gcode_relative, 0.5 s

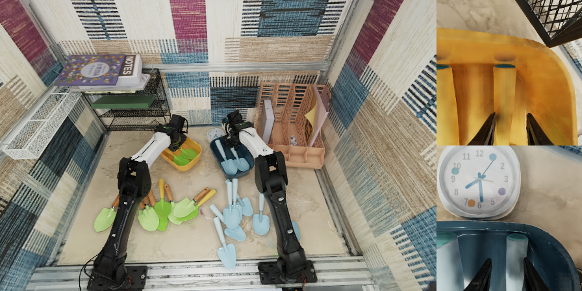R 577 -131 50, 43 19 -88, 39 -92 -1, 35. L 602 148 38, 53 10 -84, 66 -67 34, 35. Camera -120 -60 882, 64 -1 -77, -3 -100 -1

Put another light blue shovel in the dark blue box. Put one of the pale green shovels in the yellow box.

T1 G91 G1 X-35.0 Y-14.8 Z53.7 A-0.3 B-0.4 C-2.3 S35.5
T2 G91 G1 X-48.1 Y-8.2 Z68.2 A0.3 B-0.4 C-5.9 S36.0
